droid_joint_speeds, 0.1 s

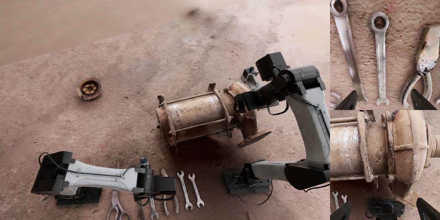R joints 10 76 97 -95 0 0, 226 -339 290, 27 5 -96, 17 -98 -1, 93. L joints -95 104 72 -59 1 -105, -28 59 59, -1 1 -100, 17 -99 -1, 78. Camera -109 -7 864, 50 -2 -86, -6 -100 -1

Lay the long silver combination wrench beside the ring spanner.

[0.00, 0.00, 0.00, 0.00, 0.00, 0.00, 0.00, 0.01, -0.03, 0.78, -0.82, 0.02, 0.01, 0.00]
